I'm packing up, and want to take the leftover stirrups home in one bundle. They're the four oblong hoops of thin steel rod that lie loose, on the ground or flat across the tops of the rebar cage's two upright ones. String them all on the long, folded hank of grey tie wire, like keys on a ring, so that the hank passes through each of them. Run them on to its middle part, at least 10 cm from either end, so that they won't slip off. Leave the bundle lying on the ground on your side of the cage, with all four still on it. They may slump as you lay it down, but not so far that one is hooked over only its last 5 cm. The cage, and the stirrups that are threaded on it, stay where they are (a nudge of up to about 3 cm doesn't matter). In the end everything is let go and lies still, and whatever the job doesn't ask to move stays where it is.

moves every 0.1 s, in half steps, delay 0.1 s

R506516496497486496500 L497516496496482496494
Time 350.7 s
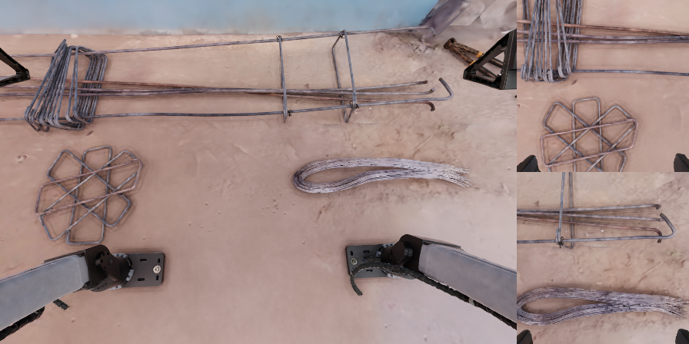C573 R586563308497588547600500506093 L409565303497590544600500507094

R513532491493472492500 L494532490494466490494
R519556485488450487500 L488552485489442486486
R520566483488432485500 L486558479488426483490
R517572484488420485495 L484556479491416482485
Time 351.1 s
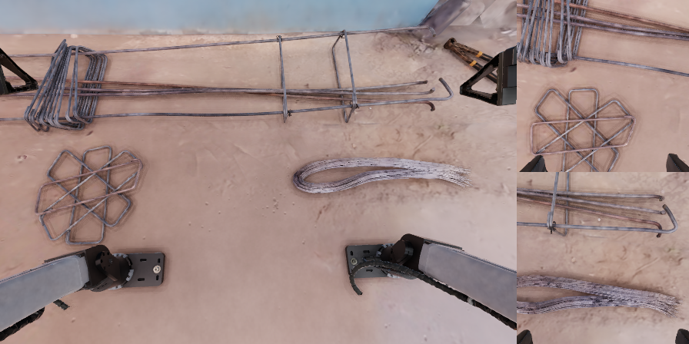C573 R590572305495592539598496521093 L408574301494593535596495528079

R516572486489412486495 L481558479491408482490
R515574488489410486495 L481558479489406481484
R516576486488408485500 L481560479489404481489
R517576484488408485500 L481562479489404481484
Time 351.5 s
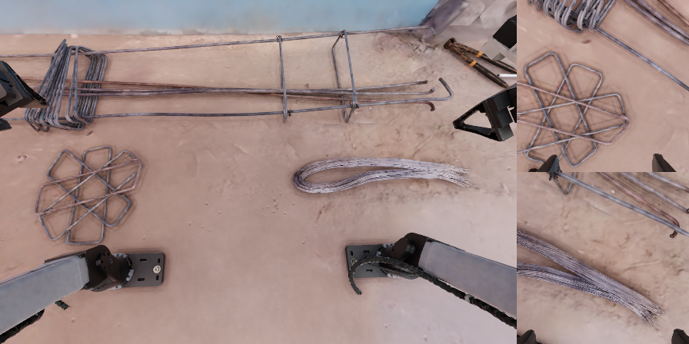C573 R594584302490596527582493557087 L406584298490596524575491566059

R520576483487408487500 L480570477486404479490
R522578482485410486495 L480572477484404479485
R526580479484410483495 L479574476483402480490
R528580476485412481495 L480572477483404480484
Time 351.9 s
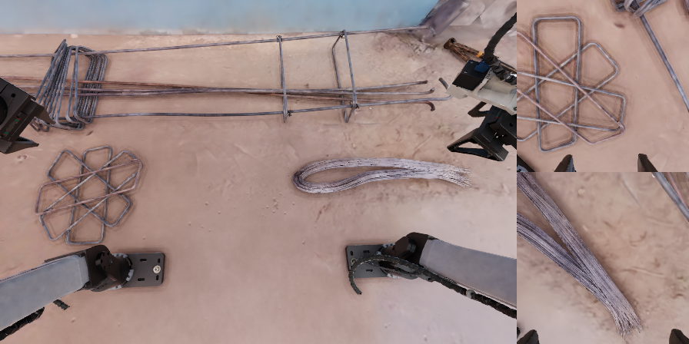C573 R598596299488598514550494586083 L404596295492599512538492592040

R531580473483412480500 L483572476481404479489
R530586475484422483500 L486580475483410480486
R529594479485430486500 L492588476484416479491
R521584486489450490500 L498582481488440485495
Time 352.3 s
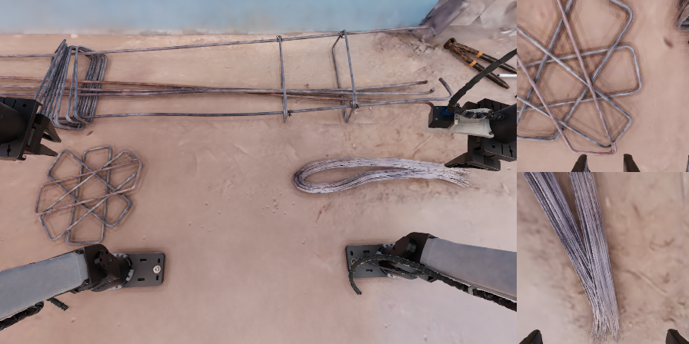C573 R602610295493600502514499599080 L401609291498600501494499600022

R513568491495468493500 L500570491494460490500
R510538498498482495500 L501542498498478495500
R505518498498490499500 L501520498499486497500
R502506496497494501500 L500506496497492496500
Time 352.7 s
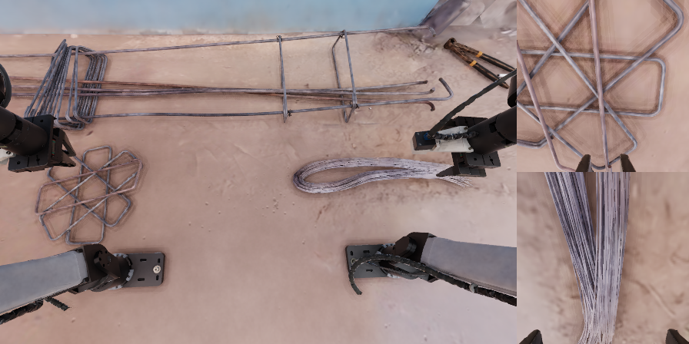C573 R604618295497600501501499600080 L401617291500600500479500598021

R497506492495496502500 L503504490496494496500
R495504488494498504500 L504504487493496496500
R494504486492500503500 L505504485493496496500
R494504486492500503500 L505504485493498496500
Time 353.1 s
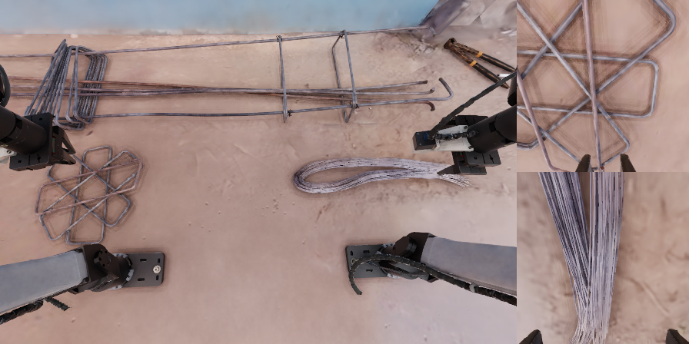C573 R604618296497600502500498600080 L400617292500600501478499597021

R494504486494500504500 L505504485493498496500
R495502488494500504500 L504504487493500496500
R496502491 L503502490
R496500494 L503500495
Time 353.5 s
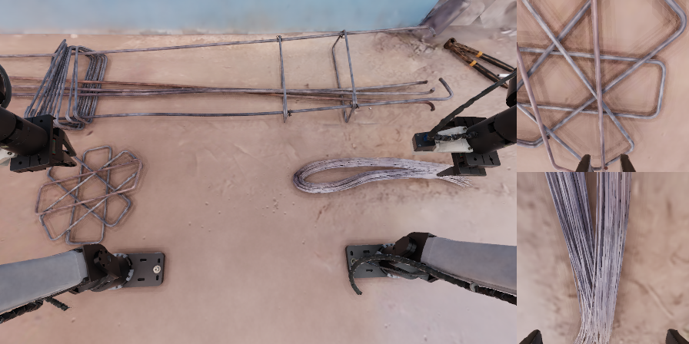C573 R604619295496600499500501600080 L401617290502600498477502597021

hold
hold
hold
hold
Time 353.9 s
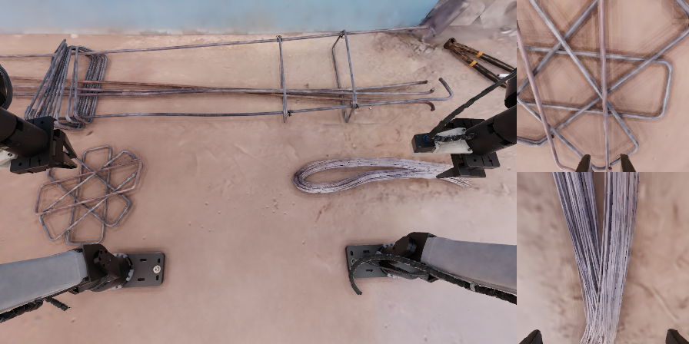C573 R604619294495600498500502600080 L401617290502600497477503597021

hold
R500520500 L485516499
R500542500 L470532494502498501500
R501570498 L448558487
R503586504 L437572488504498502500
R505578512508500497500 L435576496505502503500
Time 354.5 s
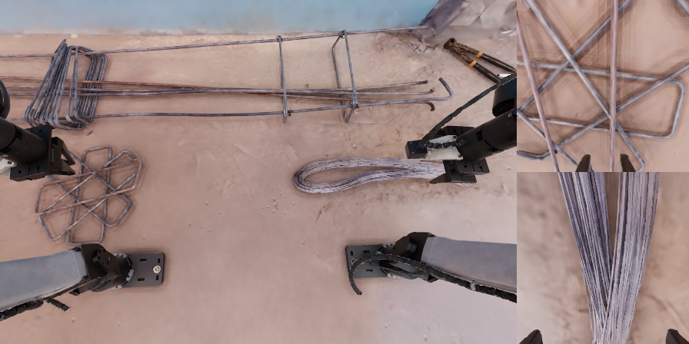C573 R602627291494600494500506600080 L396625285504600494473507596021

R508566520511500496500 L439572505509504504500
R512548526512500495500 L459560515510506507500
R511540523512500495500 L473550518510506507500
R508532520509498496500 L483536521510506507500
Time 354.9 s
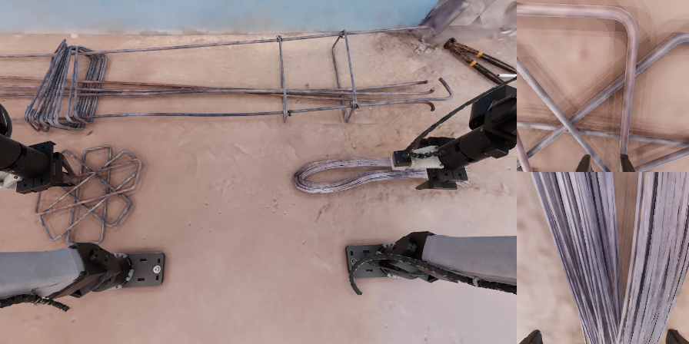C573 R603636291494600495500505600080 L390635284505600495472507596021

R506528514508498497500 L487528518508504506500
R506518514506500496500 L489526513506504505500
R504512511 L489524513506502505500
R503506508 L489524513504502504500
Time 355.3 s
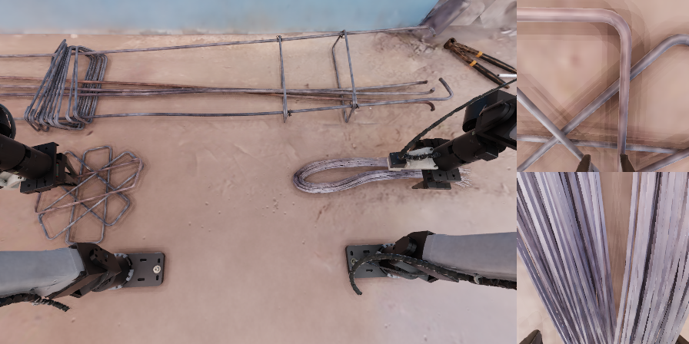C573 R603639292495600497500503600080 L390635284504600495473506596021

R502506505 L489524513504502504500
R502506505 L489524513504502504500
R502506505 L489524513504502504500
R500504504 L489524513504502504500
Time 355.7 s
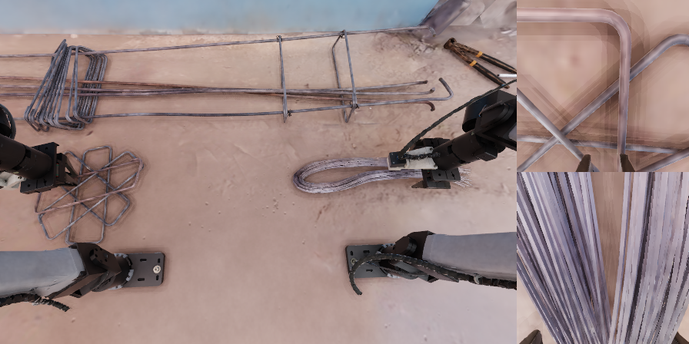C573 R604639293495600498500502600080 L390635284504600495473506596021

L491524513504502504500
L489524513504502504500
L489524513504502504500
L489524513504502504500
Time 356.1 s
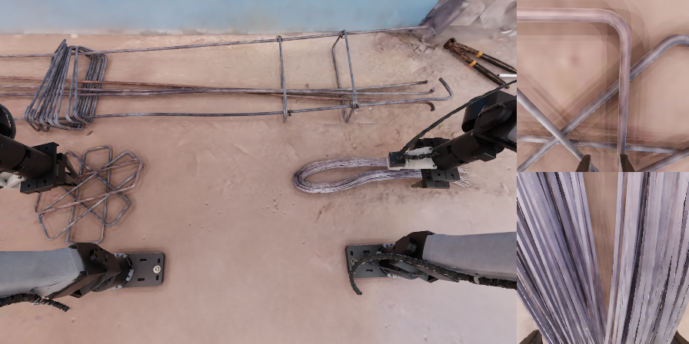C573 R604640293496600499500501600080 L390635284504600495474506596021

L489524513504502504500
L489524513504502504500
L490510515504502504500
L488496519504502504500
L488494519504502504500
L487490521506502505500
L488492519506502505500
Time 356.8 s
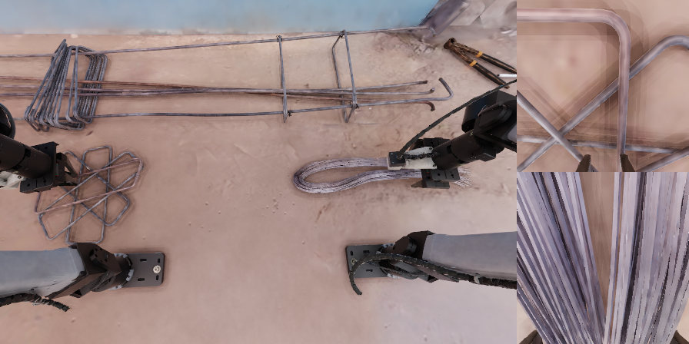C573 R604640293496600499501501600080 L390635284504600496474505596021

L489492517506502505500
L489498517506502505500
L489504517506502505500
L489510517504502504500
L491516513504502504500
L492518512
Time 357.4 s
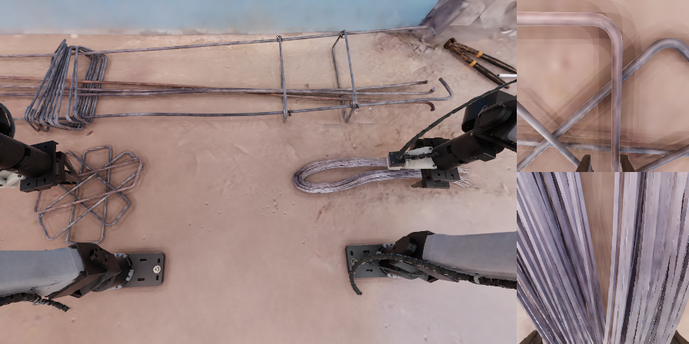C573 R604640293496600499501501600080 L389636285504600496473504596021

L493516510
L494512508
L496510507
L496508507
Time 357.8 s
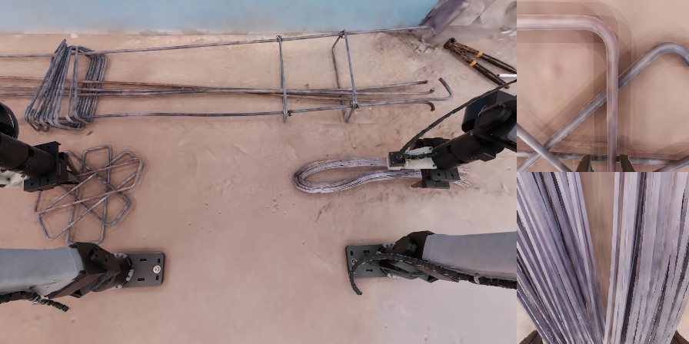C573 R604640293496600499501501600080 L389638286503600497473504596021

L496508507
L495506506
L496506504
L497506505
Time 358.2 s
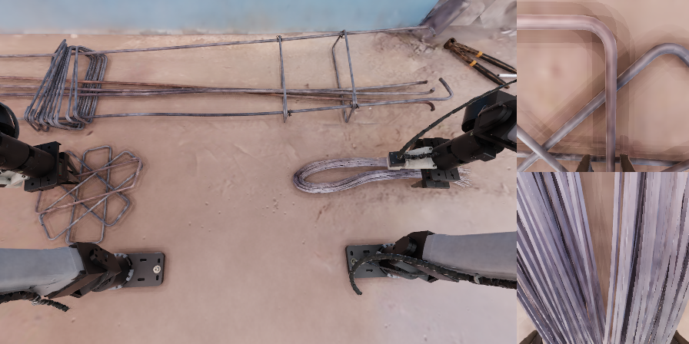C573 R604640293496600499501501600080 L389638286503600497473503596021

L497506505
L496506504
L496504503
L496504503
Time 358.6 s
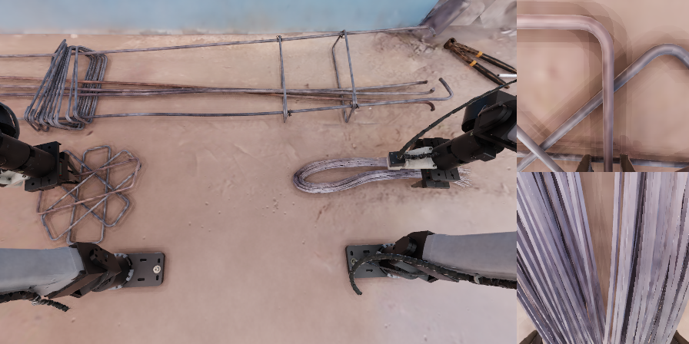C573 R604640293496600499501501600080 L388638286503600498474503596021

hold
hold
hold
hold
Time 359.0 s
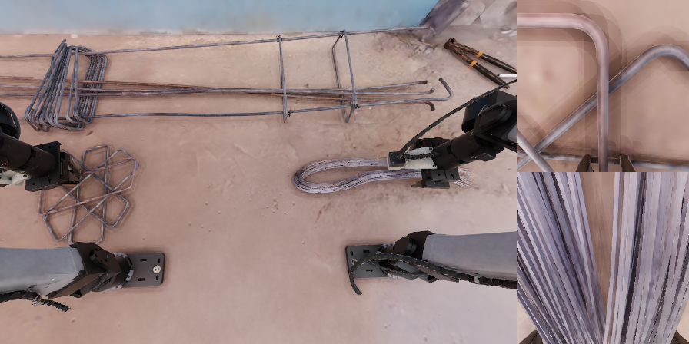C573 R604640293496600499501501600080 L388639287502600498474502597021

hold
R501500498499498502460 L498500499500500500480
R501500498499498502460 L498500499500500500480
R500500500500500500460 L500500500500500500493
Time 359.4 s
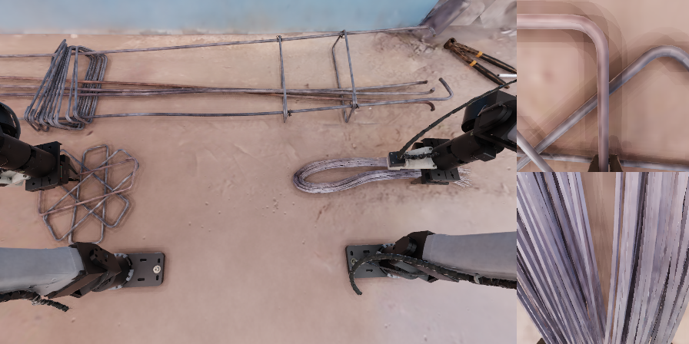C573 R604640293496600498501502600046 L388639286502600498474502597005

R499498502500498500460
R500500500500500500460
R502500501502500501460
hold
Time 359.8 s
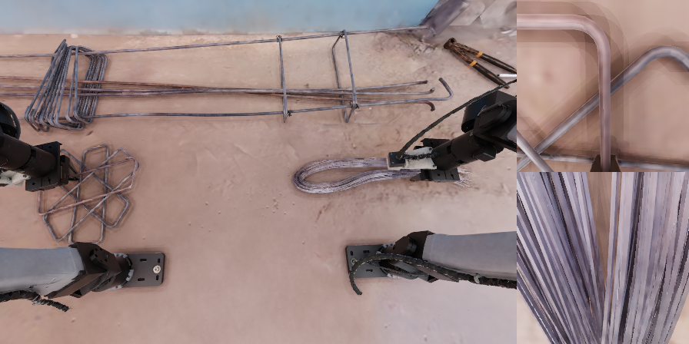C573 R604640293496600498501502600045 L388639286502600498474502597005

R488486501 L500472500
R476474499 L500446500
R458466495502500510490 L507410499501504498496
R439460492500498518490 L513378502505506498496
R425464489501500530490 L540368500513526493496
R409468490503502544490 L573374497516542486496
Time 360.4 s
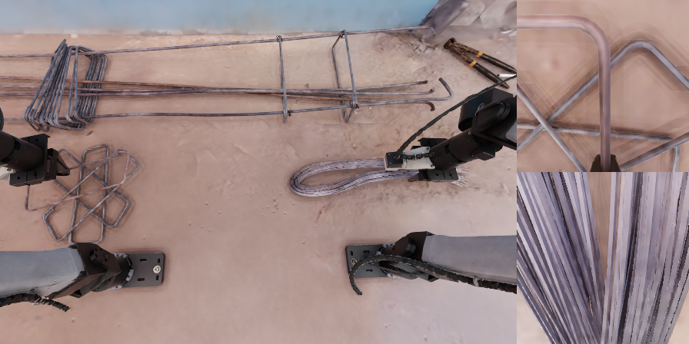C573 R599637291494600496498504600044 L387626288500600501477499597005

R399472492505504552490 L605396492518560478496
R392472493505504556490 L619412495521570472496
R386472492504504558490 L623418497526576471496
R384470491504504563490 L623418501528576471496
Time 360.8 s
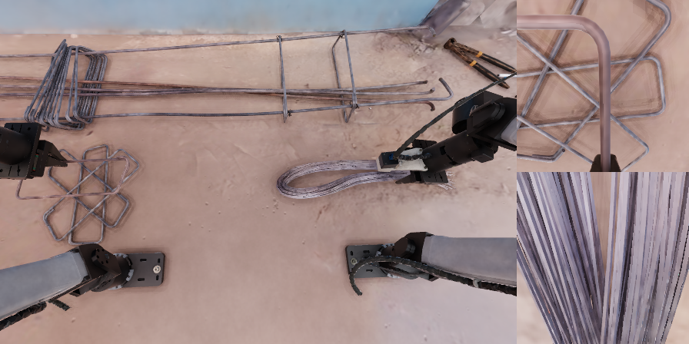C573 R588636290476597495496504600044 L402615289511599507508492599005

R381468492504504563490 L621420505532578471496
R381466492503504564490 L620420506534578472496
R379464491503504566490 L616436505535578471496
R381462492502506568490 L613446503535576471496
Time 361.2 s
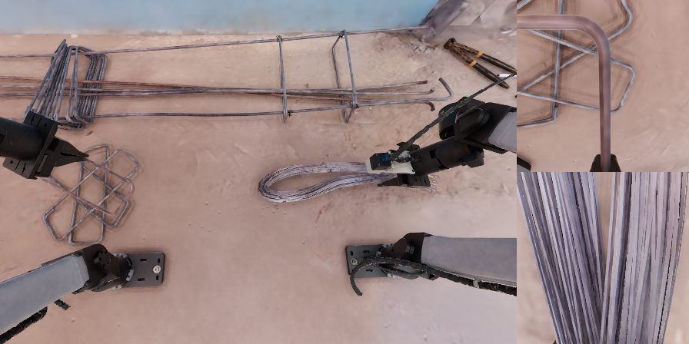C573 R575636288456590495493503600044 L418607290526596512544477587005

R381462492501508570490 L606466502536576469496
R379462495501508570490 L602482502536578469496
R382460499501508570490 L597506499536578469496
R382456503503510571490 L592522504539578468496
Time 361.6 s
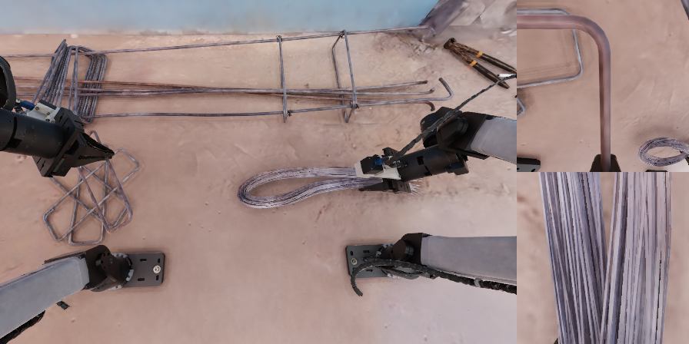C573 R562635284438578492491503600043 L432607290542590510569461561005

R387456506503510571490 L588538508539578466496
R389456507503512571490 L585548514539578466496
R401456511501512565490 L575544515539570468496
R411456516502514564490 L567534518539562471496
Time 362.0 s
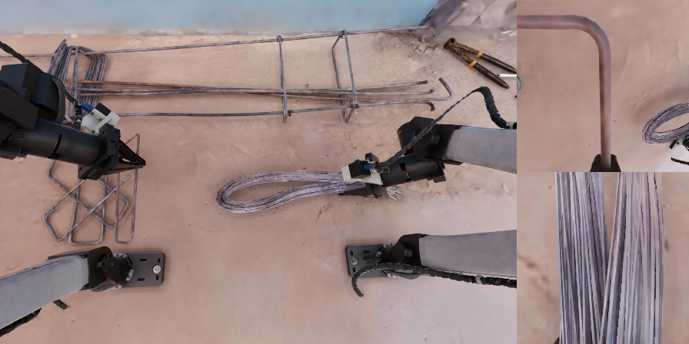C573 R550636281424564490489503599043 L443618288556583500580447527005

R433454522503514553490 L546510519532542476496
R451452522502514546490 L532492516525524481496
R462450521503512539490 L521480513517512484496
R464450518503508539490 L519478507512506486496
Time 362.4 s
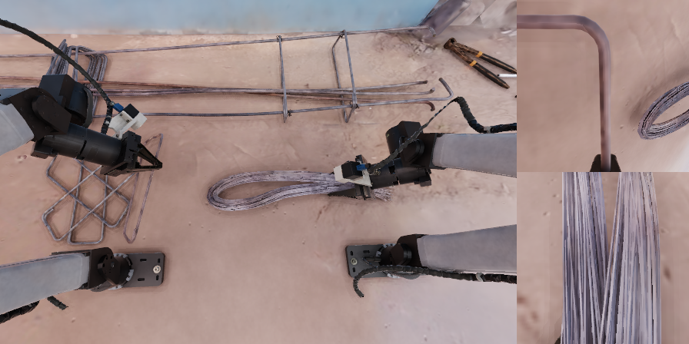C573 R546636282420560493492502600042 L447622290560580498580441508005

R466450514504508538490 L518478504507502486496
R467450512502506537490 L517478502504502487496
R467452512502506537490 L515482501504500488496
R469454509503506535490 L511484501504500493496
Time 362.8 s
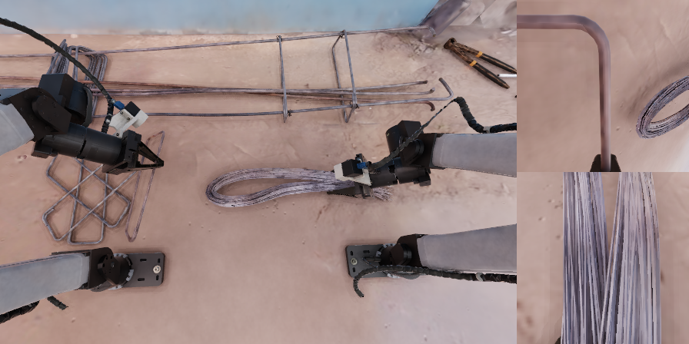C573 R545636283418558493493502600042 L448621290563578499578437505005

R471456508502506532490 L506488501
R476462508502504528490 L503492499
R479466505501504525490 L500494500
R482468504502502523490
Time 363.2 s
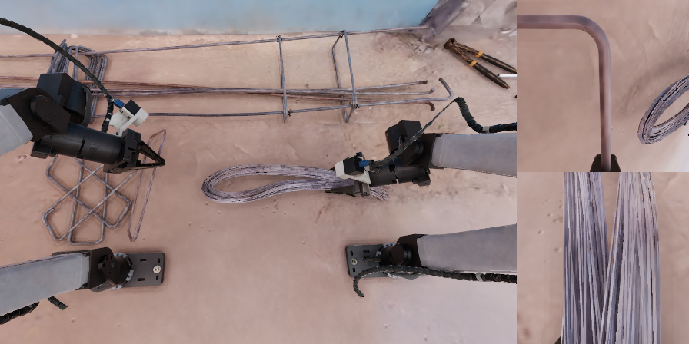C573 R543634283415553495494501600042 L449619291565576500576435504005

R485474504502502519490
R487478503501502516490
R490484502501502512490
R493488501500502509490
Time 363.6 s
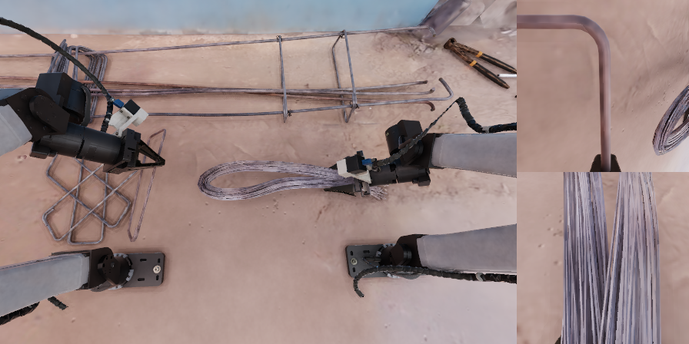C573 R542632284413549496495500600042 L449619291565576500576435504005

R496492500
R496492500
R496494500
R498494499
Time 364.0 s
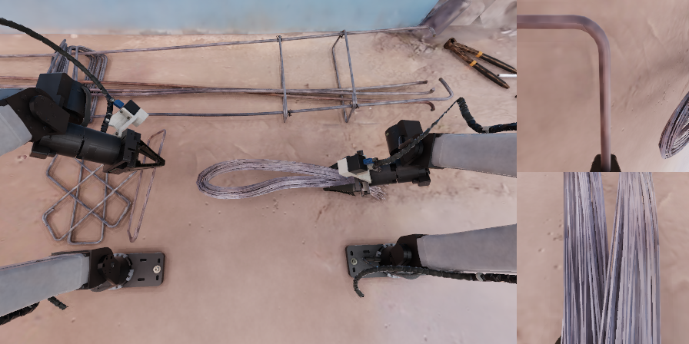C573 R542631284412547496495500600042 L449619290565576500576435505005

R498496499
R498496499
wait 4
R498500499499500497490
R500500500500500491490
R500502500500500487490
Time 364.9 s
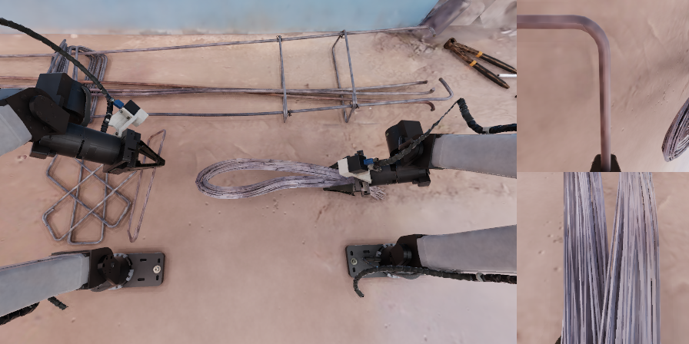C573 R541630284412546496495499600042 L449619290565576500576436505005

R502506501498500481490
R508510506500502478490
R513516511502502474490
R517518515504502475490
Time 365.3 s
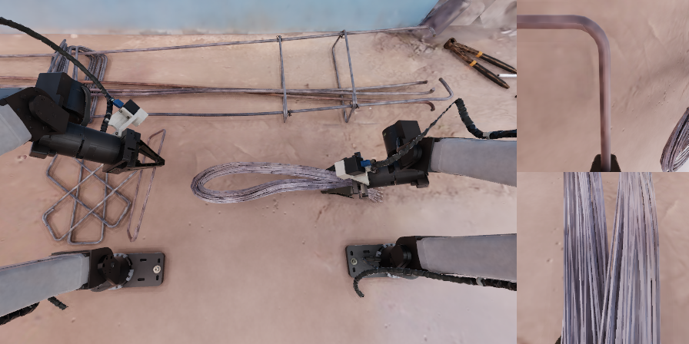C573 R539629282412547494494502600042 L449619291564577500576436505005

R518520518506502474490
R520522519506502474490
R520522519508502475490
R521524520508502475490
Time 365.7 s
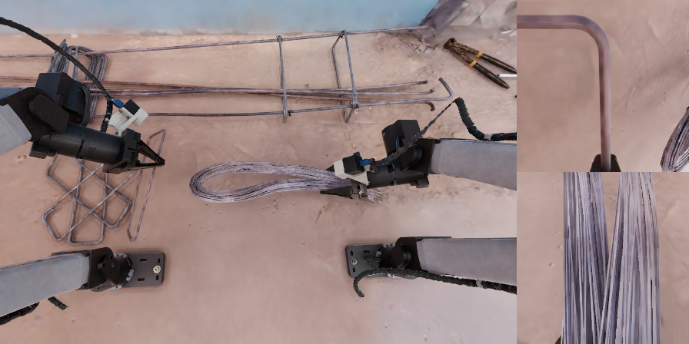C573 R539629282412548494495503600042 L449619291564577500576436505005

R521522517509500478490
R519520516507500481490
R515516514505500485490
R512510513506500487490
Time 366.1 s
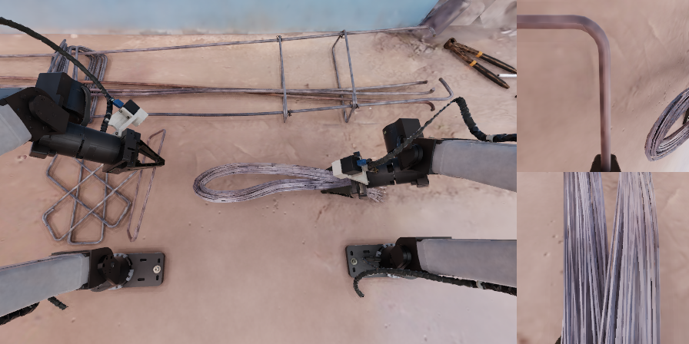C573 R540631283416553495495502600042 L449619291564577500576436505005

R506506510504500491490
R504502504
hold
hold
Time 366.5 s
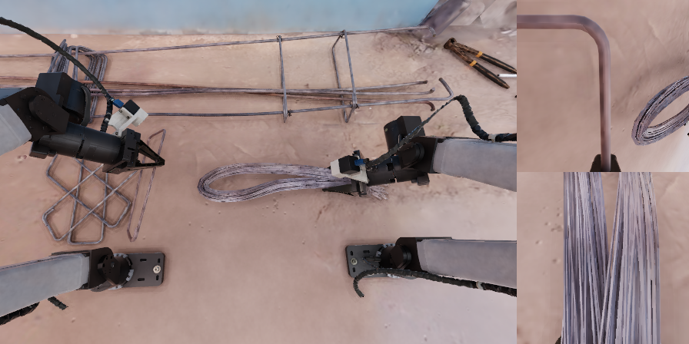C573 R541632284418557496495500600042 L449619291564577500576436505005

hold
hold
L524500501499500488496
L547502501500500478496
L573502501501500462496
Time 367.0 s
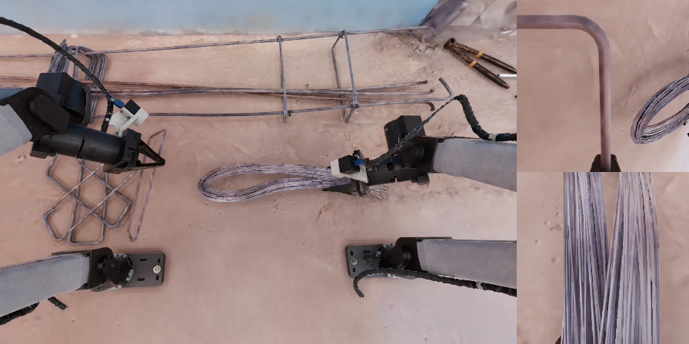C573 R541632284418557496495500600042 L451619291566575500575434504005

L589506500501498453496
L596504501500498451496
L597498508501496449496
L593494515502496461496
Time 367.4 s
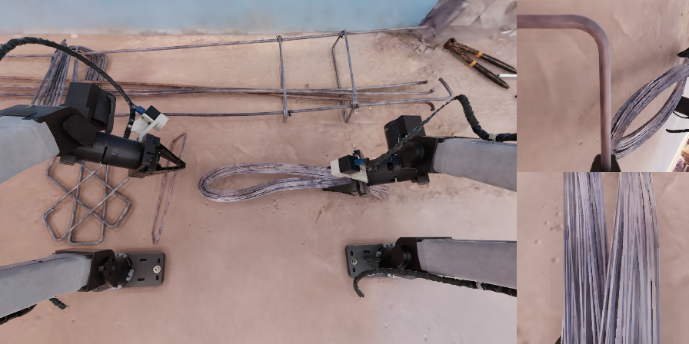C573 R541632284418557496495500600042 L464621289578562499562422504005

L588492517502496470496
L587490519503496481496
L582492519503494486496
L585492518502494492496
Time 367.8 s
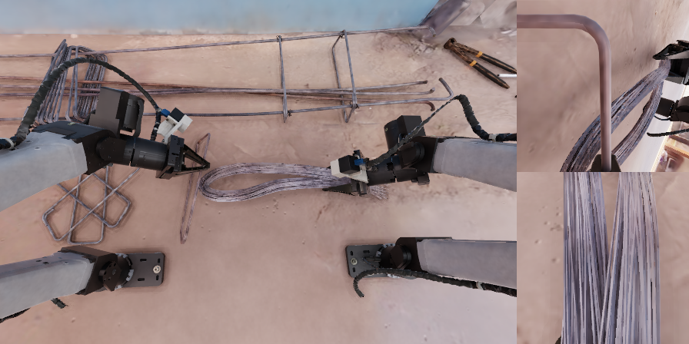C573 R541632284418557496495500600042 L478620289584555498555416503005

L585494522502492496496
L589494527501490503496
L593494533502490505496
L597490542504490504496
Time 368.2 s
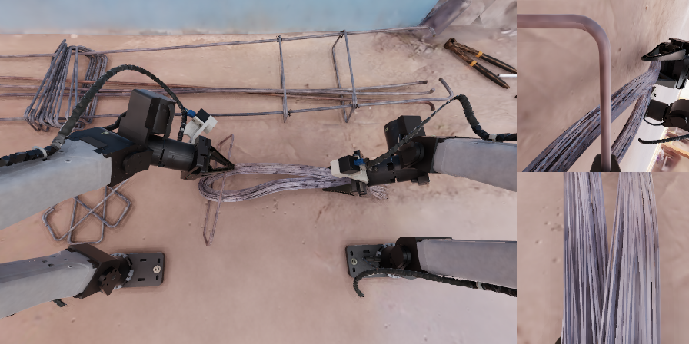C573 R541632284418557496495500600042 L492619288582556496557418504005

L598488545507488504496
L597492544505488503496
L597494542504488500496
L592496539505490498496
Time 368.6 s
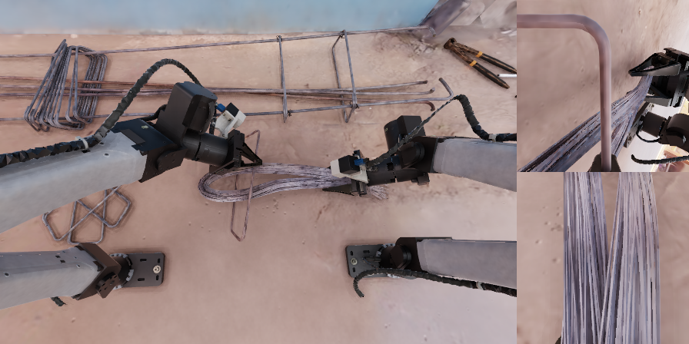C573 R541632284418557496495500600042 L507617291580560497560420505005

L588500538506490496496
L577502534506492496496
L572506531507492495496
L563506530507494495496
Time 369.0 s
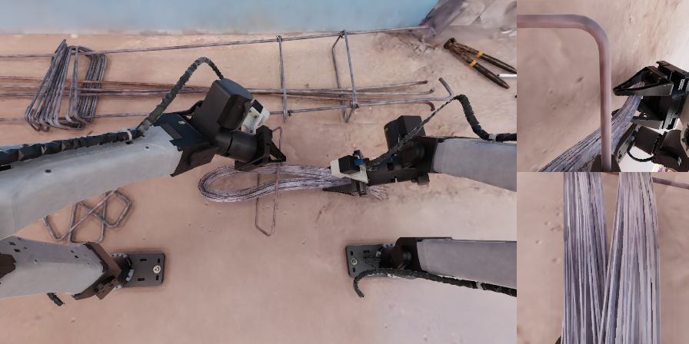C573 R541632284418557496495500600042 L519618293579561497561421506005

L560506528507494495496
L546504525508494493496
L529500523508496493496
L516500521508496493514
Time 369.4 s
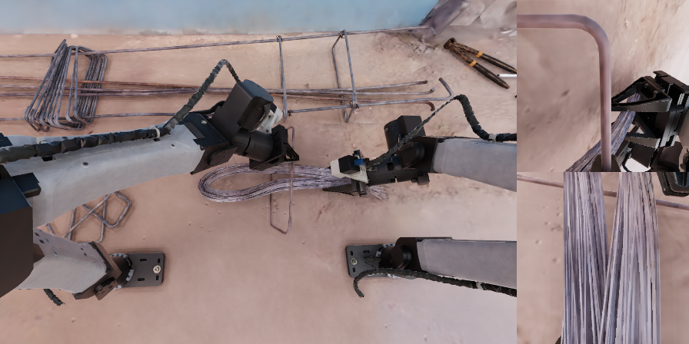C573 R541632284418557496495500600042 L525619294579561498561421507005

L514498521508496493512
L514498521508496493510
L514500521510498494500
L512502517509498496500
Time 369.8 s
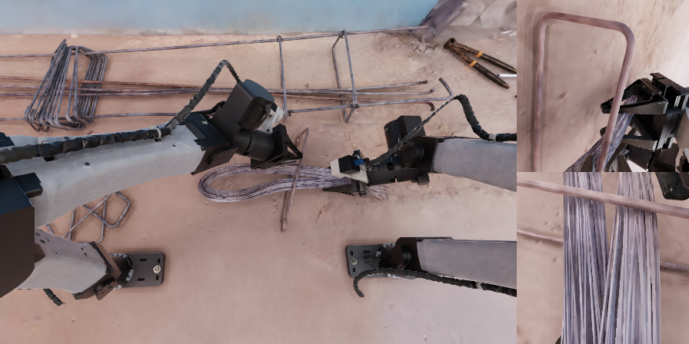C573 R541632284418557496495500600042 L526618295580559500559420506017

L507506513505498498500
L502504505
hold
hold
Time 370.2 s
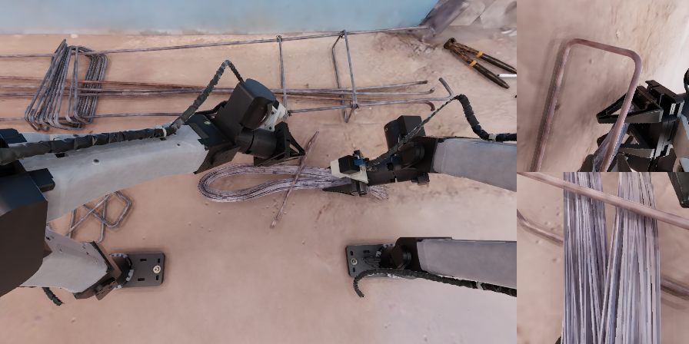C573 R541632284418557496495500600042 L527619297581558502558419505017

L498504499
L496504498
L497504496
L497504496
L499504497
L497504496
L497504496
L498504499
L499504497
L499504497
L481484497
L466466496
L443438494
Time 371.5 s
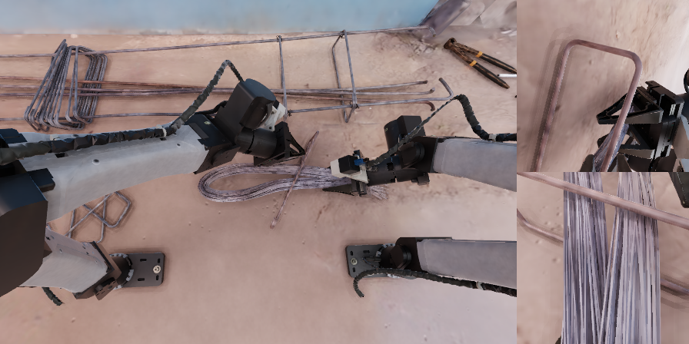C573 R541632284418557496495500600042 L526619297580560501560420505017

L424410491503502499500
L400410481504508504505
L383430466504516513505
L361468448504524527500
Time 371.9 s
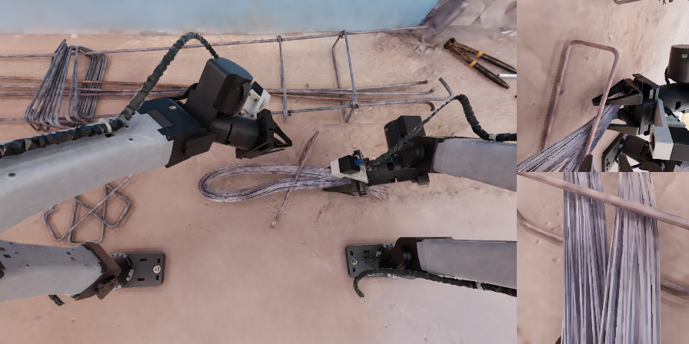C573 R541632284418557496495500600042 L513606298580560504560420501021

L345492434504532536500
L336502425507536539500
L335502419507540539500
L334500417509540540500
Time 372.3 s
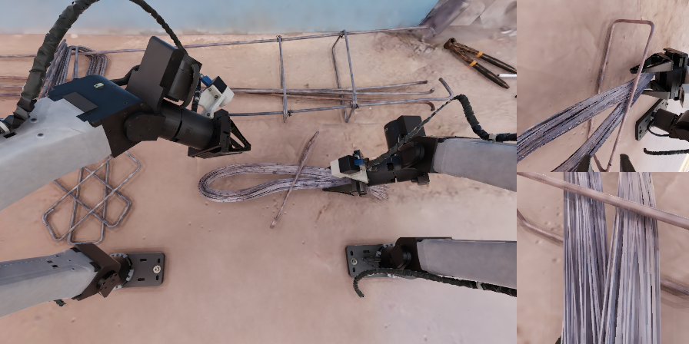C573 R541632284418557496495500600042 L489605292568574498573432490021

L332500416511542541500
L331498417510542543506
L331498417512542544506
L331496417510542543500
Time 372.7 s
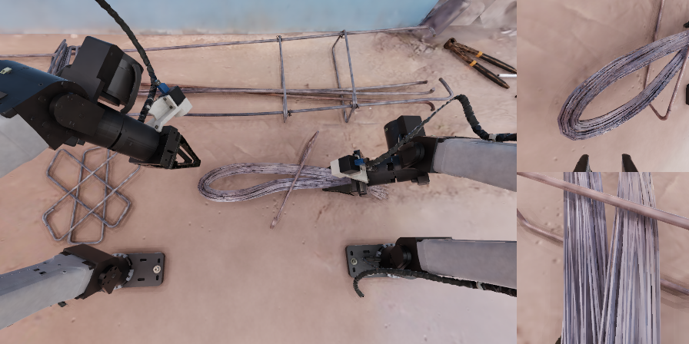C573 R541632284418557496495500600042 L464605284551586494582449475027

L334494417510544543500
L333496414509544545500
L336498413507546544500
L337500414506546546500
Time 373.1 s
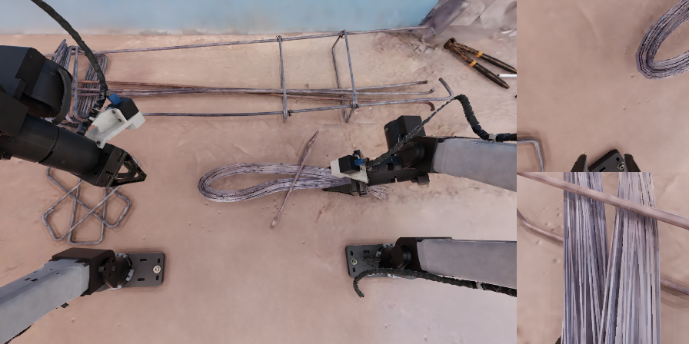C573 R541632284418557496495500600042 L438604277532595497586470460027

L341502411503548544500
L351506414501548543506
L358506418500548540506
L387534430499544533500
